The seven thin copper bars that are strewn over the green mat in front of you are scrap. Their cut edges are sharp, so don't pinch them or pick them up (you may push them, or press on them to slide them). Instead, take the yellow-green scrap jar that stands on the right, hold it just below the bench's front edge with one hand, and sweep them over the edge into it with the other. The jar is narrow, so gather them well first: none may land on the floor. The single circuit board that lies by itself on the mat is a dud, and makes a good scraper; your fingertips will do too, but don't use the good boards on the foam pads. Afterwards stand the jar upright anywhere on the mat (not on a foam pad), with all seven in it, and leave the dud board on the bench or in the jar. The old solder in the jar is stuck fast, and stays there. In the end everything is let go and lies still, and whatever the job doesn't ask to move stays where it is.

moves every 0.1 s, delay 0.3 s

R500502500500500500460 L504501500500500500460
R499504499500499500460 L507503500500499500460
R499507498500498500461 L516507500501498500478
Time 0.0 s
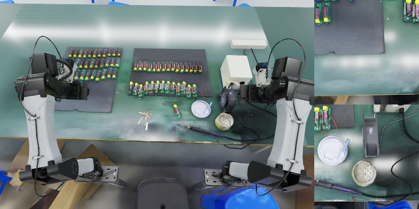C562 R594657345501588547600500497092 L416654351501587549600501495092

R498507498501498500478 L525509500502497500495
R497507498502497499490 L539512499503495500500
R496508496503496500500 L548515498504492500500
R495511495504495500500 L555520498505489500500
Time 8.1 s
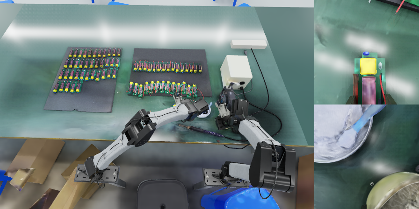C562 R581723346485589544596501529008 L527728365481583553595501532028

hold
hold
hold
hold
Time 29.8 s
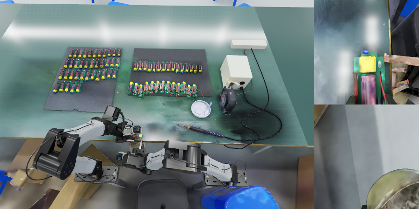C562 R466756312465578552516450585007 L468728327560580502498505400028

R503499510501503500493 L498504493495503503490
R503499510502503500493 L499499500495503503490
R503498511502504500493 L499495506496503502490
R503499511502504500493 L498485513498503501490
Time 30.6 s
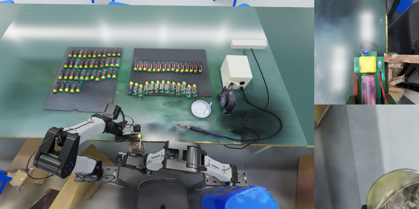C562 R465756312465578552515450585007 L466727327556583497498498400028

R496500493 L493484566506502496490
R496501492 L492485571506502496490
R496501494 L492485570506503496490
R497501494 L493486562507503496490
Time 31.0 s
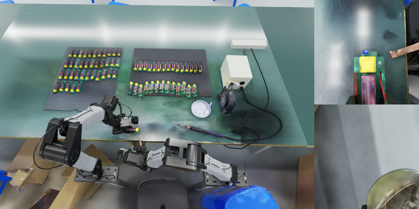C562 R467755316467576556519448583007 L463724336554584493497493400028

R497501495 L494487556507502495490
R497501495 L496488542506502496490
R497501496 L498489533506501496490
R498501497 L501489523506501496490
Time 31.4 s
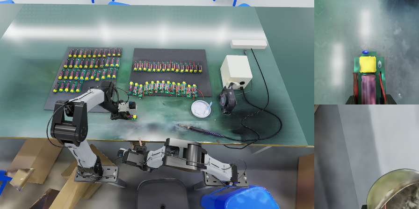C562 R467755316467576556520448583007 L459722354554584492496493400028

R498501498 L501490519505500497490
R498501499 L502490516504500497490
L501490516504500497490
L501491515504500497490
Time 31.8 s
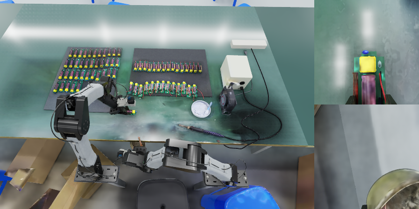C562 R467755315467576555519448583007 L458722360555583493495495400028

R501502499 L501491515504500497490
R501502500 L501492512503500497490
R501502500 L501495507
R501502500 L501498503
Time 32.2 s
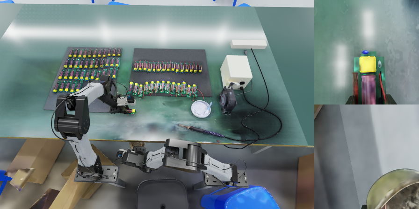C562 R466755315466576555519449584007 L458721362555583493495496400028

R501502500
hold
R501501500
hold
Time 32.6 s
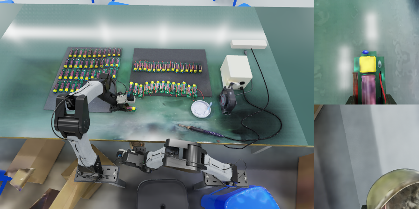C562 R466755315466577555519449584007 L458720364557582495495498400028

hold
R502500492495500501494 L500505500
R503499485490500502493 L500510500
R504497475484500504493 L500514499
R504492469480500506493 L500517498
R505486467478500508493 L499519495
R504483468477500509493 L499521492
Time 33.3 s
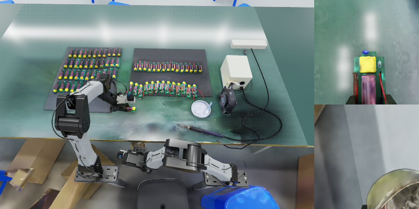C562 R467757313467580551519453586007 L458721365557582495494497400028

R505474475482501507493 L499521492
R507467481487502504493 L499519493
R507453489492502504493 L499514493
R506443493494503505493 L499510492
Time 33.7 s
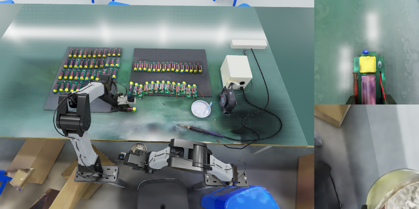C562 R468754304463586534521472594007 L458725366557582496494499400028

R506437496495503505493 L499507493
R505437497495503505494 L500507493
R501439499495503506493 L500507493
R497437502496503507494 L499507493
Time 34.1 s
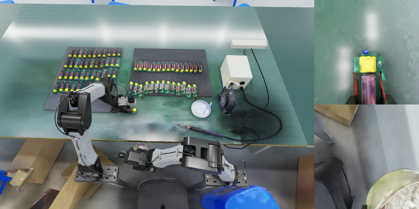C562 R471741301464589527524480595007 L458727365557582495495498400028

R496445508496504508493 L499505494
R496455514496504507493 L500502497
R498471529495507506494 L500502498
R500481541495509506493 L499502498
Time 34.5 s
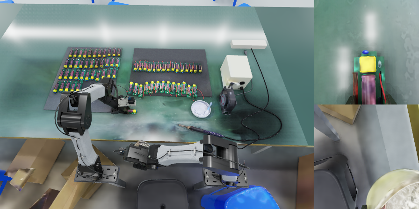C562 R474724299464590525526484595007 L458728364558582495495497400028

R501487551495510506493 L499502498
R501492555494510505494 L499502498
R501497556494509504493 L499502498
R501504554493508502494 L499501498
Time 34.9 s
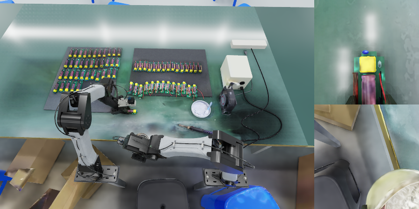C562 R473716308462589524534489593007 L458729364558581495495497400028

R502511543493505501494 L499501499
R501512534494504501494 L499501499
R500516521495501501493 L498501499
R498521513496499501493 L498501499
